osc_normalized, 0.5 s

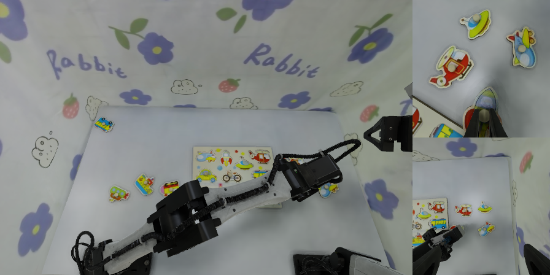R 277 -356 303, 47 -1 -88, -2 -100 0, 94. L 245 -245 61, 29 -46 -84, -86 -52 -1, 12. Camera 56 50 678, 48 1 -88, 3 -100 0

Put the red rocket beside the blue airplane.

[0.000, 0.000, 0.000, 0.000, 0.000, 0.000, -0.99, -0.026, -0.047, -0.183, 0.013, 0.009, -0.080, 1.00]
